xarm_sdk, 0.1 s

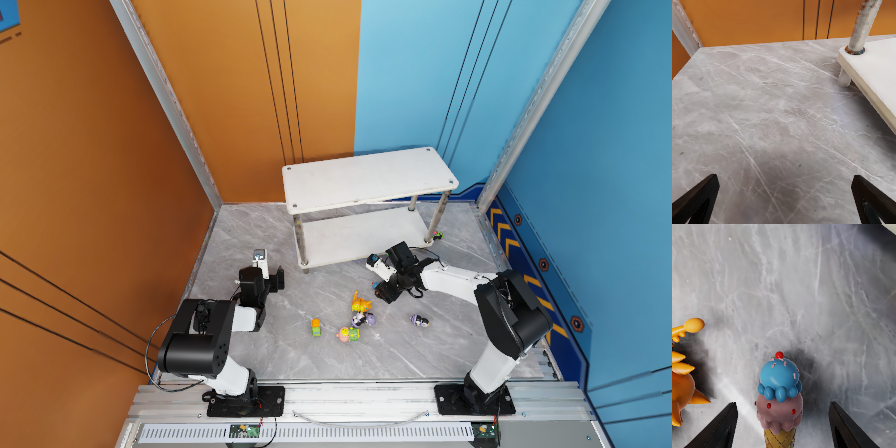R 321 -98 35, 28 31 -91, 75 -67 0, 65. L 377 302 72, 90 6 -44, 2 -100 -8, 96. Camera -120 60 897, 64 0 -77, -1 -100 -1
right.set_servo_cartesian([321.5, -97.9, 35.3, -179.9, -24.5, 48.3])
right.set_gripper_position(581)
left.set_servo_cartesian([377.5, 302.2, 72.3, -169.1, -63.5, -8.4])
left.set_gripper_position(850)

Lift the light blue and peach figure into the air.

right.set_servo_cartesian([318.7, -97.9, 23.1, -179.8, -24.5, 48.3])
right.set_gripper_position(535)
